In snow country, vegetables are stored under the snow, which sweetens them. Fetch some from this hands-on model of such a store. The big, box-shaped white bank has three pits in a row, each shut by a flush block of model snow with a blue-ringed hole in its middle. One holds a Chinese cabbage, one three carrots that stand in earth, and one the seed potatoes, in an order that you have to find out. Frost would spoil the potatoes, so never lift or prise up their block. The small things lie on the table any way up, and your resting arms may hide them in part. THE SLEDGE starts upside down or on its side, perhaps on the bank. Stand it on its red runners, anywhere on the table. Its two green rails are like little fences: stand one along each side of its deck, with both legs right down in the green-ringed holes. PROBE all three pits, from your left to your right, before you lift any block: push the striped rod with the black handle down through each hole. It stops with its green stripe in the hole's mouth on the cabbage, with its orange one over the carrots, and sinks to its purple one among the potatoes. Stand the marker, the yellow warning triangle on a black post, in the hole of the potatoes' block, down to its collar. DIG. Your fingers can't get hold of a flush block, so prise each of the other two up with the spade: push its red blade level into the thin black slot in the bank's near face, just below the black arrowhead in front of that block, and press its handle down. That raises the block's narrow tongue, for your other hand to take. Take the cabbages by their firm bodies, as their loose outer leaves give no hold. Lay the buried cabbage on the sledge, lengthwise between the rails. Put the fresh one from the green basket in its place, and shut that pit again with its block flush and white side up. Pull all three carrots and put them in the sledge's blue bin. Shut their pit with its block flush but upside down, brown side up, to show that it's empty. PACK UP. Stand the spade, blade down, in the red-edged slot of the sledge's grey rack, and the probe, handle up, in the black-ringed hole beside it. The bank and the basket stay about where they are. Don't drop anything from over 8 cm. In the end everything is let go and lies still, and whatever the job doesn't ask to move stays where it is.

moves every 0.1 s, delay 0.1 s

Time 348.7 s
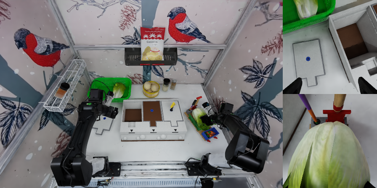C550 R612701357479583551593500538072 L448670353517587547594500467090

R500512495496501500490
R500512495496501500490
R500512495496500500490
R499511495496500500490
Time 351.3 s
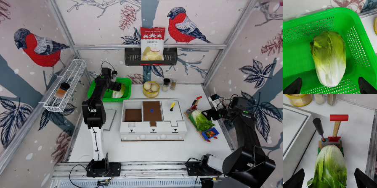C550 R609673357475573564593499537085 L443684423514581557596504472090

R498488498502501503500 L498527518502498499500
R498489498502501503500 L499526506
R498489499502501503500 L499523503
R498490499502501502500 L499516503
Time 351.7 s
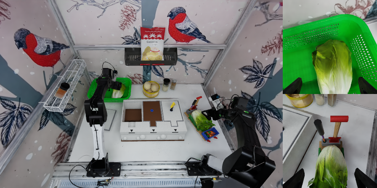C550 R609673356475572564593500537085 L442688428513578561596504473090

R498493499 L499515503
R499497499 L500516502
L500515501
L499513500
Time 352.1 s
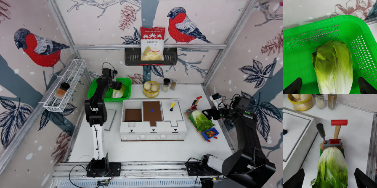C550 R609670356474571566593501536085 L442689429513578561596504474090

L500510500
L500505500
hold
hold
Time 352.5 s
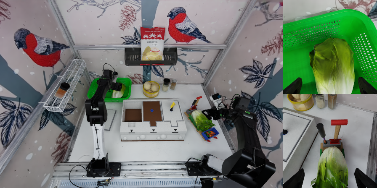C550 R609670356474571566593501536085 L442692429513579560597503474090

L500498500
L500498500
hold
L500498500
L500498500
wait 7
L500507499498501500500
L500515498497501500500
L499523498495501501500
L499530497493501501500
L499534497492501500500
L500533497492501500500
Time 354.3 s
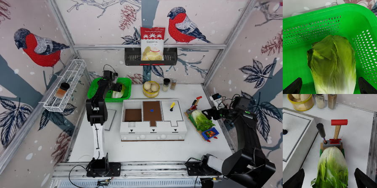C550 R609670356474571566593501536085 L442698429513581556597502474090

L500527498493501501500
L500522499495501501500
L500518499495501501500
L500517499495501501500
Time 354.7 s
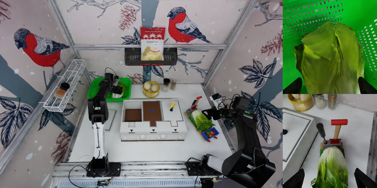C550 R609670356474571566593501536085 L442705428513584552597501474090

L500516499496501500500
L500517498496501500500
L501513497496501500500
L501510497497501501500
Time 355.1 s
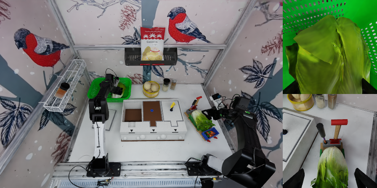C550 R609670356474571566593501536085 L442708429513585550597500474090

L501507498
L500505498
L501504498
L501504498
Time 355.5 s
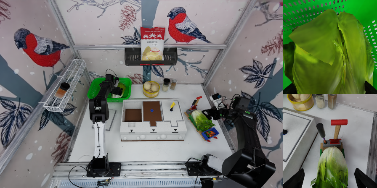C550 R609670356474571566593501536085 L442710429513586550597500475090

L501504498
L501504498
L501503499
hold
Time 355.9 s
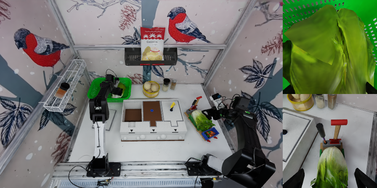C550 R609670356474571566593501536085 L442710428513586549597500474090

hold
hold
hold
hold
L501499500500500499460
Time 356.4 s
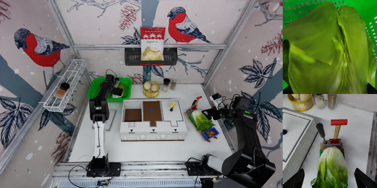C550 R609670356474571566593501536085 L442711428513587548596500474090

L500499500500500499460
L500499500500500500460
L500499500500500500460
L500499500500500500460
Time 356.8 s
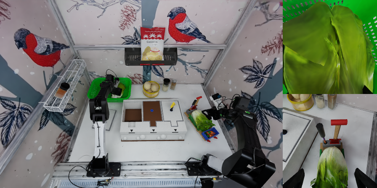C550 R609670356474571566593501536085 L442711428513587548596500473074

L500499500500500500460
L500492501502500500490
L500486502504500500490
L500476502506500500490
L501466502508500500490
L500450502512500500490
L499434503515500500490
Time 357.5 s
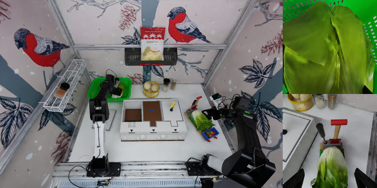C550 R609670356474571566593501536085 L442711427513587548596500473074

L503419498518500503490
L508411493521500505490
L516416471517497506490
L524424456513494505490
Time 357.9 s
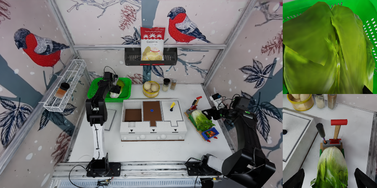C550 R609670356474571566593501536085 L442696424510583555597505475074

L537440443507491502490
L542453437503487499490
L542470434499483496490
L540483431496480494490
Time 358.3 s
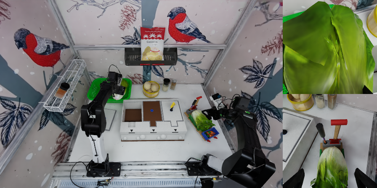C550 R609670356474571566593501536085 L455681407505581559597510478074

L539492431495479493490
L539496431495479492490
L538502438496481492490
L537508445498482492490
